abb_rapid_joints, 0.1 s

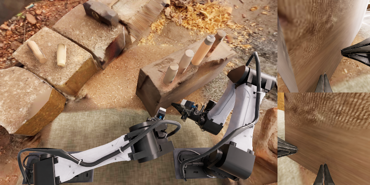R joints -27 176 43 73 -75 -64, 270 -203 46, 56 80 -22, 83 -55 10, 0. L joints -75 175 65 84 -48 -19, 236 -128 44, 88 -38 -27, -40 -92 0, 0. Camera 53 -4 784, 37 -2 -93, -3 -100 1
T_ROB_R: MoveAbsJ [-26.7,176.2,42.6,73.4,-74.8,-64.3], vmax, fine, tool0;
T_ROB_R: g_MoveTo 0.0;
T_ROB_L: MoveAbsJ [-74.5,174.8,64.9,84.3,-48.4,-19.3], vmax, fine, tool0;
T_ROB_L: g_MoveTo 0.0;

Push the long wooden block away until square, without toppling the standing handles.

T_ROB_R: MoveAbsJ [-24.7,178.7,44.0,76.4,-73.3,-59.2], vmax, fine, tool0;
T_ROB_L: MoveAbsJ [-72.7,175.1,64.6,83.6,-51.7,-20.6], vmax, fine, tool0;
